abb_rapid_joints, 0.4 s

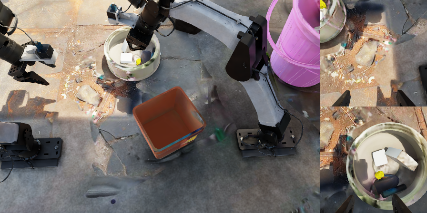R joints 52 131 133 -68 -7 -15, 312 35 164, 15 39 -91, 93 -36 0, 52. L joints -3 77 67 -83 31 97, 194 303 173, -9 -50 -86, -99 17 0, 62. Camera -200 -17 781, 40 -3 -92, -5 -100 1
T_ROB_R: MoveAbsJ [52.3,131.4,133.2,-68.2,-6.6,-15.4], vmax, fine, tool0;
T_ROB_R: g_MoveTo 52.3;
T_ROB_L: MoveAbsJ [-3.4,77.3,66.7,-83.2,30.5,97.5], vmax, fine, tool0;
T_ROB_L: g_MoveTo 62.4;

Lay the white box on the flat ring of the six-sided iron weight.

T_ROB_R: MoveAbsJ [49.7,134.8,129.9,-62.1,-11.1,-23.3], vmax, fine, tool0;
T_ROB_R: g_MoveTo 51.4;
T_ROB_L: g_MoveTo 61.9;
